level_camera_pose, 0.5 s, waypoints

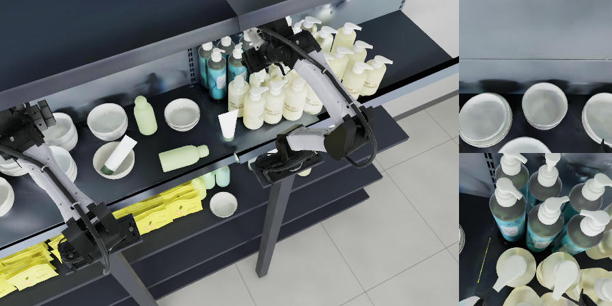R 69 838 867, -36 71 61, 81 -8 58, 62. L -521 807 630, -34 54 77, 91 -2 42, 92. Camera 1116, 0 84 54, 100 0 0
R517709467464571561581492558062 L370702407466554577591498542092

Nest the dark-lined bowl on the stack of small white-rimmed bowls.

R506739429494588548562466571044
